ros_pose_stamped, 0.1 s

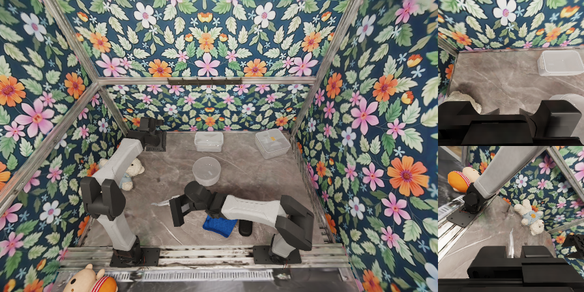R 180 130 165, 10 89 -45, 79 20 57, 4. L 456 245 178, 61 -2 -79, -4 -100 -1, 45. Camera -115 -54 906, 63 -1 -77, -1 -100 0
right_pose: {position: {x: 0.1803, y: 0.1298, z: 0.1650}, orientation: {x: -0.401, y: -0.751, z: -0.486, w: 0.196}}
right_gripper: {position: 0.0037}
left_pose: {position: {x: 0.4559, y: 0.2452, z: 0.1784}, orientation: {x: 0.946, y: -0.020, z: 0.323, w: 0.003}}
left_gripper: {position: 0.0448}

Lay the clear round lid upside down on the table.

right_pose: {position: {x: 0.1426, y: 0.1118, z: 0.1146}, orientation: {x: -0.402, y: -0.753, z: -0.489, w: 0.180}}
right_gripper: {position: 0.0000}
left_pose: {position: {x: 0.4561, y: 0.2453, z: 0.1784}, orientation: {x: 0.946, y: -0.020, z: 0.323, w: 0.003}}
left_gripper: {position: 0.0458}
